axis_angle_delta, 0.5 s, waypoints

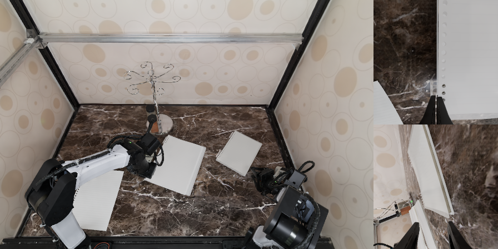R 286 -368 58, 77 37 -53, -49 -19 -85, 40. L 283 99 70, 17 -4 -98, -35 -94 -2, 5. Camera -124 -57 886, 64 -2 -77, -1 -100 1

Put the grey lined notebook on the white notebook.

right position: 0.6 0.0 -0.9; rotation: 0.10 -0.94 0.32 1.9; gripper: 4.0
left position: 0.9 -1.8 -1.4; rotation: -0.64 -0.73 0.24 3.3; gripper: 0.0
